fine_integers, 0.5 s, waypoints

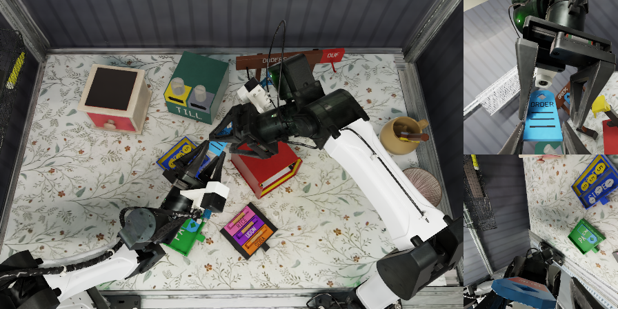R 301 4 294, -3 81 -58, -5 -58 -81, 58. L 282 30 290, 78 -55 30, -24 -71 -67, 35. Camera 1 2 928, 40 -1 -92, -1 -100 1
30148,377,29423,-21912,353,544,5816,28197,2997,29038,-13751,11390,-24225,3539

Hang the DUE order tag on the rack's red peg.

30657,-589,31630,-21195,3007,-4547,5798,28248,3233,29065,-24725,2984,-30334,3228
